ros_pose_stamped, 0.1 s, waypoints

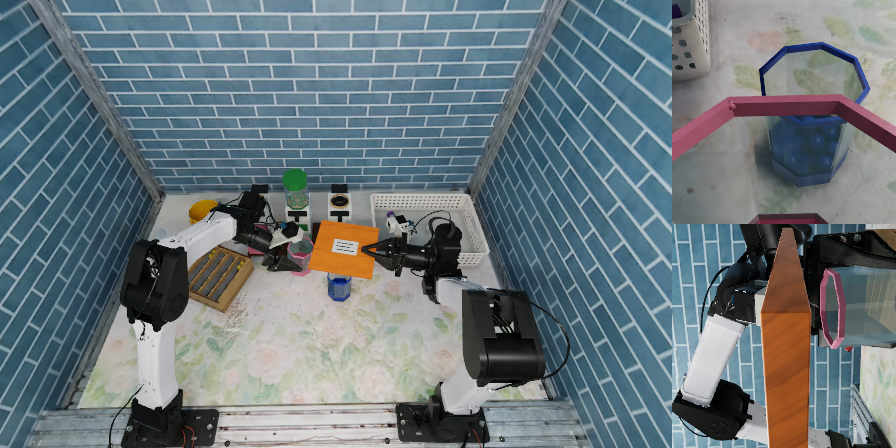R 336 -143 215, 19 98 -1, -1 -1 -100, 6. L 378 28 123, -16 -85 -50, -98 19 -2, 65. Camera -120 -62 867, 64 -1 -77, -1 -100 0
right_pose: {position: {x: 0.3356, y: -0.1430, z: 0.2145}, orientation: {x: -0.707, y: 0.073, z: -0.065, w: 0.700}}
right_gripper: {position: 0.0059}
left_pose: {position: {x: 0.3777, y: 0.0280, z: 0.1227}, orientation: {x: 0.548, y: -0.669, z: 0.325, w: 0.383}}
left_gripper: {position: 0.0655}

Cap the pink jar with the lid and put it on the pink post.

right_pose: {position: {x: 0.3355, y: -0.1430, z: 0.2148}, orientation: {x: -0.706, y: 0.076, z: -0.068, w: 0.701}}
right_gripper: {position: 0.0000}
left_pose: {position: {x: 0.3701, y: 0.0264, z: 0.1396}, orientation: {x: 0.532, y: -0.658, z: 0.337, w: 0.413}}
left_gripper: {position: 0.0420}
